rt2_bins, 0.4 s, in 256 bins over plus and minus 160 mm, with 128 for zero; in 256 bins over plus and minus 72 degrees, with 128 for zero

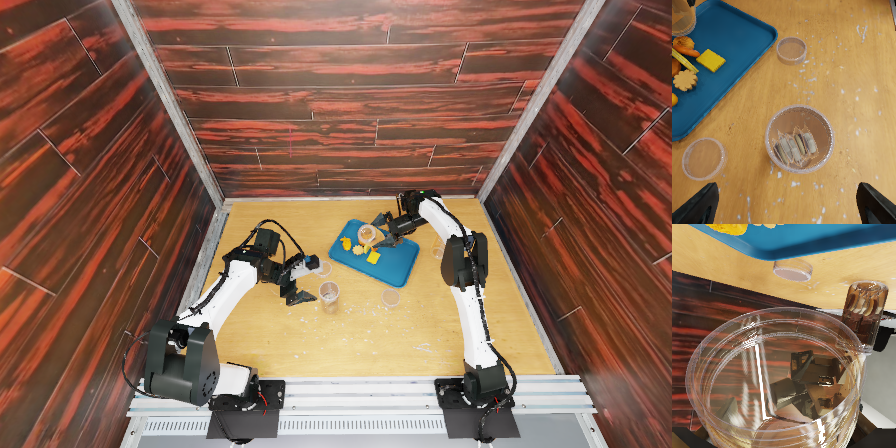R 432 -59 148, -22 92 -33, -93 -30 -21, 65. L 260 134 155, 9 -73 -68, -99 -11 -1, 91. Camera -112 56 881, 64 1 -77, -1 -100 -1

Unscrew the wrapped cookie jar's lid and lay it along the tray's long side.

0 128 128 128 128 128 128 118 128 128 128 128 128 128 1
